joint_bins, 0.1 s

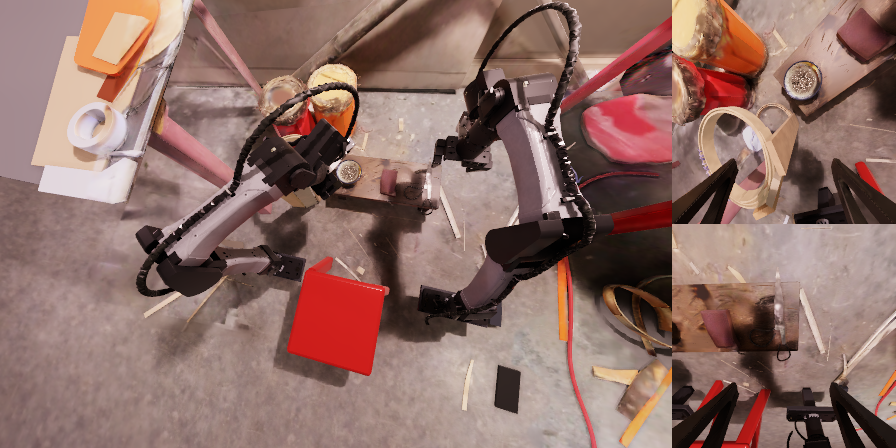R joints 17 124 127 -93 0 16, 392 -191 171, -1 0 -100, 2 -100 0, 92. L joints -35 85 81 -67 -18 9, 296 167 213, 44 7 -89, -57 -74 -34, 93. Camera 67 19 730, 17 14 -98, 21 -97 -11

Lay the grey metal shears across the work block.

done
